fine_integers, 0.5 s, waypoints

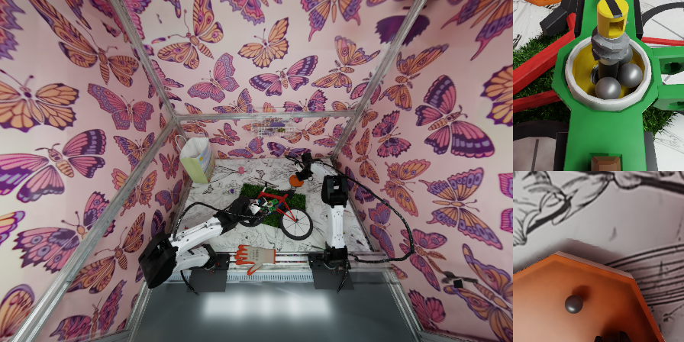R 520 -256 18, 25 10 -96, 35 -94 0, 9. L 215 35 141, 40 -70 -59, -87 -49 -1, 36. Camera -116 49 883, 64 1 -77, 0 -100 -2
52032,-25640,1807,-30143,-5410,-4067,882,21489,3516,14093,21221,-12474,10831,3605

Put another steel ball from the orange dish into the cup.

52128,-25648,1803,-30139,-5410,-4138,496,21605,3796,13926,17297,-15819,8908,3202
